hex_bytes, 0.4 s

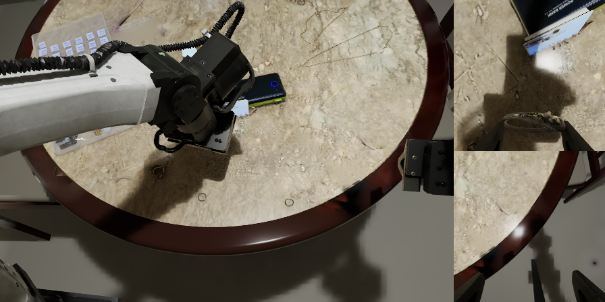R 275 446 192, 6 88 48, 99 -1 -11, 89. L -71 510 291, 5 96 29, 96 3 -27, 57. Camera 568, -6 89 45, 100 7 0

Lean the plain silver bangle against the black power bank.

8008008008008008000B397AA0087A933ADE679701
